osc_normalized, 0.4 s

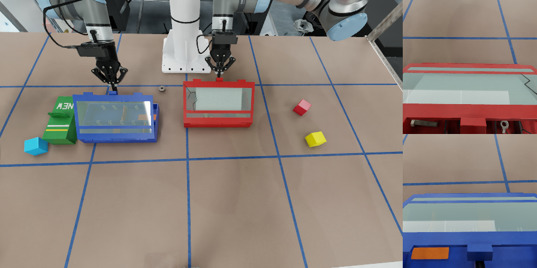R 341 -288 144, 53 -2 -85, -2 -100 0, 0. L 280 137 144, 54 -1 -84, -3 -100 0, 0. Camera 803 7 704, -41 7 -91, 5 100 5

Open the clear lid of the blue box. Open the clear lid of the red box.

[0.087, -0.002, 0.114, 0.001, 0.113, 0.000, 1.00, 0.089, -0.002, 0.117, 0.012, 0.109, -0.001, 1.00]
